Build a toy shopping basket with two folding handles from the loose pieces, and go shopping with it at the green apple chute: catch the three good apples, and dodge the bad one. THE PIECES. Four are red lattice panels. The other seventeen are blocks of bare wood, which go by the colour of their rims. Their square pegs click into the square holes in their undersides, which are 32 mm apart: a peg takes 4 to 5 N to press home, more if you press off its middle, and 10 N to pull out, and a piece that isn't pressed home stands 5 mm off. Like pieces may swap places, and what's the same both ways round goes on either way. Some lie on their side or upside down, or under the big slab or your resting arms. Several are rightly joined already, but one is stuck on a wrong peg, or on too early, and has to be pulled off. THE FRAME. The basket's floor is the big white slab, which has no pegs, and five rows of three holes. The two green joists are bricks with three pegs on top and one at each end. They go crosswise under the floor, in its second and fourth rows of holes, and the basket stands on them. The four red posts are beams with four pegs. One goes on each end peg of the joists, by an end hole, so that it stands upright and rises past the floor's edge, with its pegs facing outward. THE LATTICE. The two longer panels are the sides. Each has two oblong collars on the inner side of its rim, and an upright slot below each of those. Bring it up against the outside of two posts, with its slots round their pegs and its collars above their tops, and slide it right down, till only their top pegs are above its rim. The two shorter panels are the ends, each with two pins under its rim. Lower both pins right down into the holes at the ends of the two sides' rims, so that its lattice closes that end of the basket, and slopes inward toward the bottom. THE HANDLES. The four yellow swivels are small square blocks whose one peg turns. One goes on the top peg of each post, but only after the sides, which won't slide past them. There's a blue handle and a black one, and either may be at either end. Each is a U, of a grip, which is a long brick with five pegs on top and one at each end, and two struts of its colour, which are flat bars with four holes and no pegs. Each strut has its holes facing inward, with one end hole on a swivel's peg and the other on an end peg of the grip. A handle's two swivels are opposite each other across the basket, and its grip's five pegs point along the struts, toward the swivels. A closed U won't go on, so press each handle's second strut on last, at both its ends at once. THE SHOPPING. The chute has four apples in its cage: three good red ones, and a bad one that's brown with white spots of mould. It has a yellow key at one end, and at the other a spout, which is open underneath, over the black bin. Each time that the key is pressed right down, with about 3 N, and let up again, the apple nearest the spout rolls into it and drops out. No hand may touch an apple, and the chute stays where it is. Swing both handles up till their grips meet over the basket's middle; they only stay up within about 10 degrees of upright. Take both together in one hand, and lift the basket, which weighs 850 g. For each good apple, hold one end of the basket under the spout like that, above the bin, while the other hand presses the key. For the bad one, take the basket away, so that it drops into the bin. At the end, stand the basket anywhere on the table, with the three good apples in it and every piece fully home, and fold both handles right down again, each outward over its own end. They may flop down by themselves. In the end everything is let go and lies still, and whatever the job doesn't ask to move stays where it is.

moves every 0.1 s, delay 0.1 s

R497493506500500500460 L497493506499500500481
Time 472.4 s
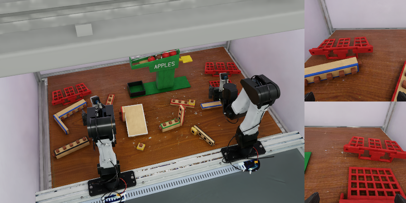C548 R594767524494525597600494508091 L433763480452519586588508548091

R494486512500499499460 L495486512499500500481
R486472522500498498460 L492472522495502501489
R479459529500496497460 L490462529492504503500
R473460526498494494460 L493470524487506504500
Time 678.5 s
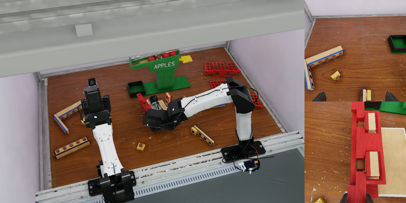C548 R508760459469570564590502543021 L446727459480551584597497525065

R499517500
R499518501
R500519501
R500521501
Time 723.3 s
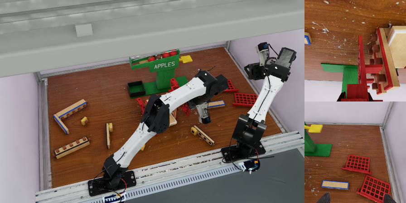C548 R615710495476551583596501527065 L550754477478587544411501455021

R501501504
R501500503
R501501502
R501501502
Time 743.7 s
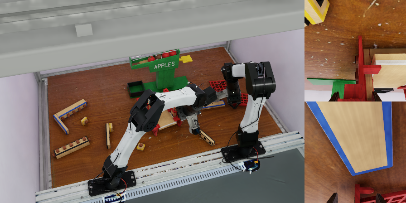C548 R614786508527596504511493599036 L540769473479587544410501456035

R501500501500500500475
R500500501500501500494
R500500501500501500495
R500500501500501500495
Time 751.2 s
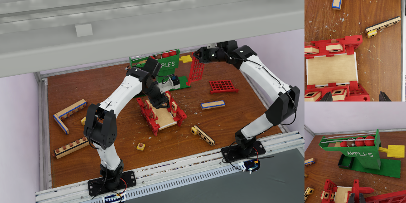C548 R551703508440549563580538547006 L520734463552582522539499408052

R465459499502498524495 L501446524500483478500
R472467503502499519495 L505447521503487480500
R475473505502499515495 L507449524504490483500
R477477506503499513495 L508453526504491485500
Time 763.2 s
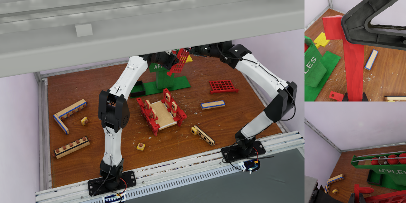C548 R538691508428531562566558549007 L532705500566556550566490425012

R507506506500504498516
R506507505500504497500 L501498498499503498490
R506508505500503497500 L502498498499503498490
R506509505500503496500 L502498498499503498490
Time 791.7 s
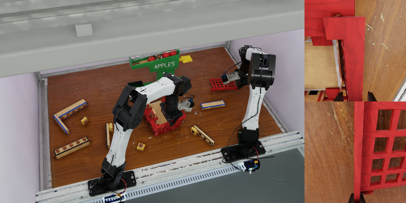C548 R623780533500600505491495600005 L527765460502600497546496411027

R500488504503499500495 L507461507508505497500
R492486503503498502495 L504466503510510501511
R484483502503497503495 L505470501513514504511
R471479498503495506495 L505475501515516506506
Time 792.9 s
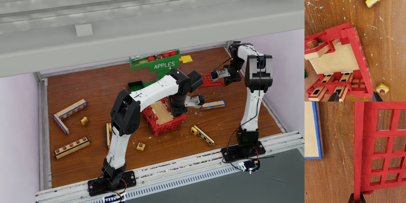C548 R602770529486599507478490597005 L532746459498597526514526404037

R459479475497494513495 L504488506515511505500
R459479474497494513495 L504488506515511505500
R461479473497495513495 L504487506515511504500
R461478471496494514495 L505486506515510504500
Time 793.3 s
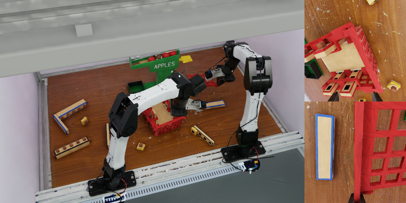C548 R590765523476597504472490595005 L532744458496593537501537407037

R462478469495494514495 L505486505515510505500
R463479469495494514495 L506486505515510505500
R464479466494494513495 L506486505515510505500
R464479465494494513495 L504486505516510505500
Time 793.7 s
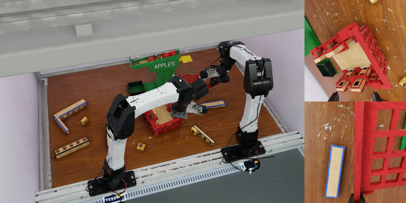C548 R579760516466594499466489593005 L533741457496588547487547412037

R466479465494495513495 L504486505516509505500
R467479463493495513495 L504485504516509505500
R468479462493495514495 L505484504516509505500
R469480462493494513495 L505485504516508505500
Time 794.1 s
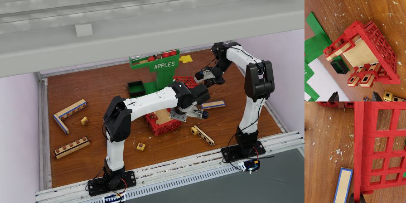C548 R569755506458591492460489591005 L533739455496581558474555421037

R470481460492494513495 L505484503516508506500
R470480459492494513495 L505483503517508506500
R472481459491495513495 L504483502517508505500
R473482458491494513495 L503481501517508506500
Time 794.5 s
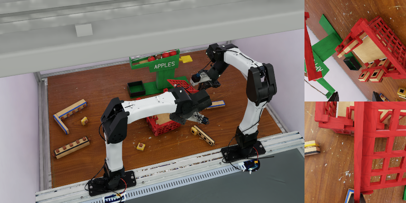C548 R560751495451586484454490588005 L533737453496574568462562431037

R475483459491495512495 L503479501518507506500
R478485462491495511495 L504479501517506505500
R481487466492496510495 L503480500517506505500
R484490471493497509495 L503481500516505504500
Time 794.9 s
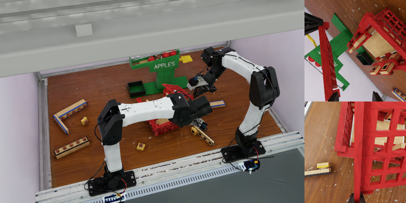C548 R553748484447581476448491585005 L533733451498564577450566444037

R486492475493498508495 L502481500515504504500
R489492482495499507495 L503483502513503502500
R490492487496499507495 L502485502512502501500
R491492488497499507495 L502486502511501501500
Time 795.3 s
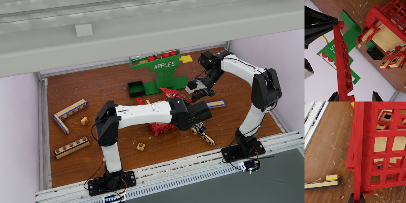C548 R550747477445578470446494584005 L533730450500555583443569455037

R491493488497499506495 L503486501510501500500
R491493488497499506495 L503486501509501500500
R492493491497499506495 L502488502508500499500
R494493494497500506495 L502487501508500500500
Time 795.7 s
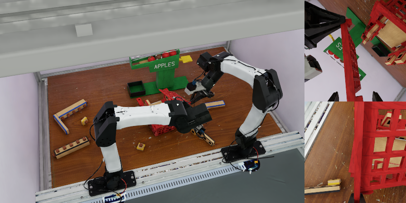C548 R549747474445577468445495583005 L533728449501550587440569461037

R495494495498500505495 L502487500509501500500
R495494496498500505495 L502489500508501500500
R496493496498500505495 L501490502507500498500
R496493496498500505495 L502491504505499497500
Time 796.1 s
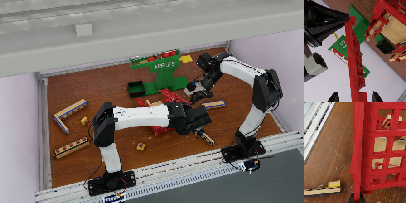C548 R549747474444576468445495583005 L533726448502546589437569465037

R496493496498500505495 L503492504504499497500
R496493496498500505495 L503493503504498497500
R496493496499500505495 L503494503504498497500
R496493496499500505495 L503494503504498497500
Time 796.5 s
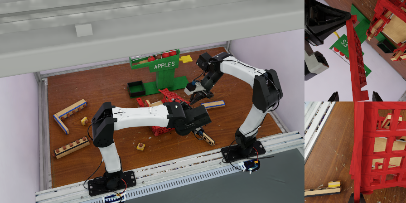C548 R548747474444576467445495583005 L533726448502545589437570466037

R497494497499500504495 L503494503503498497500
R497495498499500504495 L503494503503498497500
R497496498499500503495 L503494503503499497500
R497496498499500503495 L503494503503499497500
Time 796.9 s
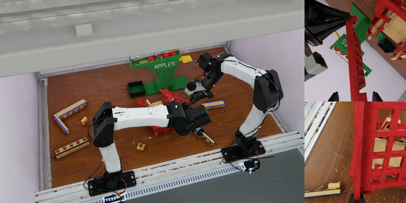C548 R548746473443575468445494583005 L533726448502545589437570466037

R497496498499500503495 L503494503503499497500
R497496498499499503495 L503494503503498497500
R497496498499499503495 L503494503503498497500
R497496498499499503495 L503495503503498497500
R497496498499499503495 L503495503503499497500
R497496498499499503495 L503495503503499497500
R498497498 L503495502503499497500
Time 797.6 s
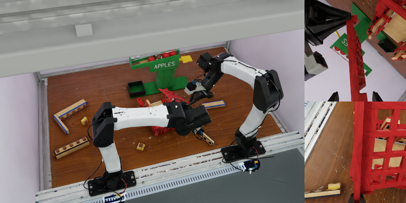C548 R548746473442575467445494584005 L533725448502544590437570467037

R498498499 L502496502502499497500
L502496502502499497500
L502496502502499497500
L502496502502499498500
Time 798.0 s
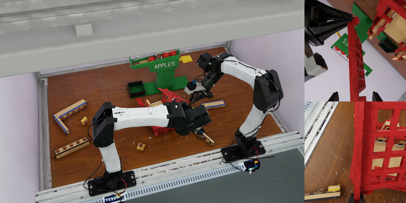C548 R548746473441574466445494583005 L533725448502544590437570467037

L502496502502499498500
L502496502502499498500
L502496502502499498500
L502496502502499498500
L502499507502499497500
L502501511502498497500
L501506517
L499509522
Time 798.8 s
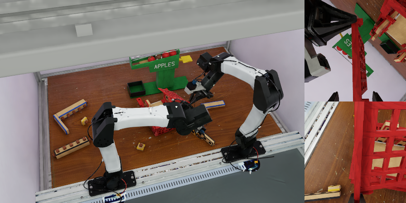C548 R547746473441574466445494583005 L535725449503543590439572468037

L500508518
L502507516
L505506513
L504508514
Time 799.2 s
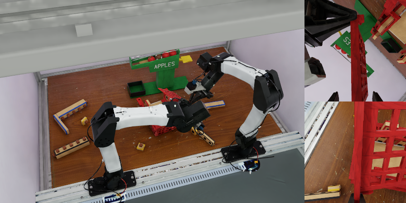C548 R547746473441574466445494583005 L534727455501541591439573468037

L503507510498501498500
L504507508498501497500
L504508508498502498500
L503510510
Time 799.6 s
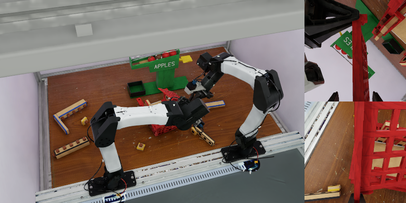C548 R547746473441574466445494583005 L534728458501540592440573468037

L503508508
L504507507
L504507507498501498500
L503508506
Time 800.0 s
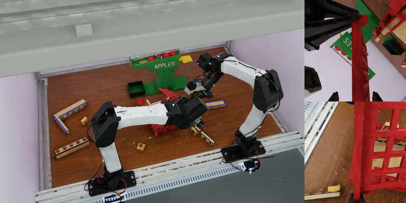C548 R547746473441574466445494583005 L534729460501540592440573468037

L503508504
L504508502
L503509502
L503509502
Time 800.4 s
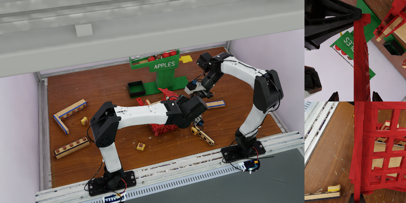C548 R547746473441574466445494583005 L534728461501540592441574468037

L503509502
L503509502
L503509502498502500500
L503507502
L503505501
L503502501
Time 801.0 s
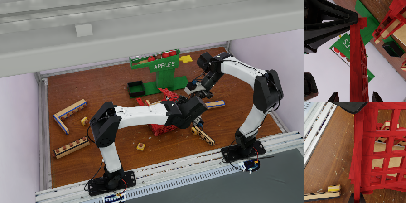C548 R547746473441574466445494583005 L534730461502541591440574468037

L502502501
L501502501
L501503501
L501502501
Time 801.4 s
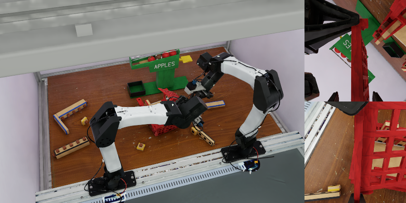C548 R547746473441574466445494583005 L534730461502541591441574468037

L501502500
L501502500
L501502501
L501502501
L501502500
L501502500
L501502501
L501502501
L501502501
L501502501
L501502501499500500462
L501502500499500500462
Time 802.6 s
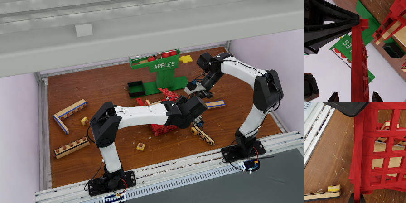C548 R547746473441574466445494583005 L534730461502541591441574468026

L501502500499500500484
L501501500499500500488
L501501500499500500488
L501501500499500500488
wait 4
R501500500500500500520
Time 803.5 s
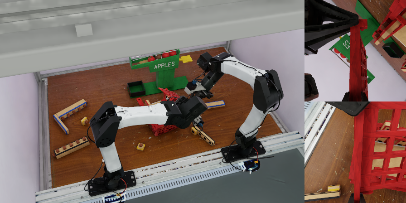C548 R547746473441574467445494583006 L534730461502541591440574468012

R501500500500500500520
R500500500500500500515
L499496500
L499494501
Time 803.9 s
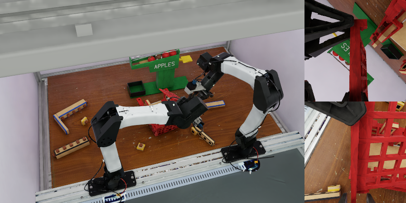C548 R547746473441573466445494583024 L535732461502544590439572467012

L499494501
L499494501
L499494501
R504496502 L499494501
R507492504 L499495500
R512486507 L499495500
R515480509 L499495500
R517479510 L499496500
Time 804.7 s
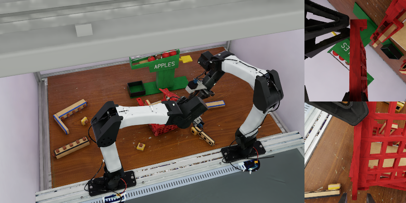C548 R549743474441574467444492583024 L535732461502543590440572467012

R518481507 L499496500
R513489503497500498500 L499496500
R509496500496500498500 L499496500
R505501499496500498500 L499496500
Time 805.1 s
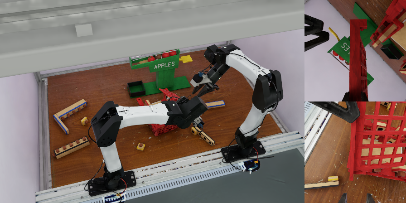C548 R553737477440574469445490583024 L535732461502543590440572467012

R503501500497500499500 L499496500
R502501502 L499496500
R502501503 L499496500
R502501503 L499496500
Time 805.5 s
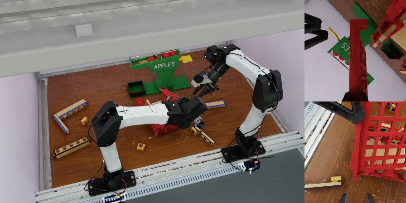C548 R553737476440573467444491582024 L535732461502543590440572467012

R502501503 L499496500
R502501503498501499500 L499497500
R502501503 L500497500
R502501503498501498500
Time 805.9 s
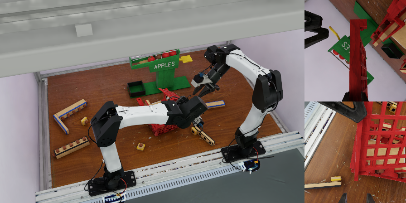C548 R553737476440573467444491582024 L535731461502543590440573467012

R502501503498501498500
R502501503498501499500
R502501503
R502501503
R502501503498501499500
R502501503498501499500
R502501503
R501500503
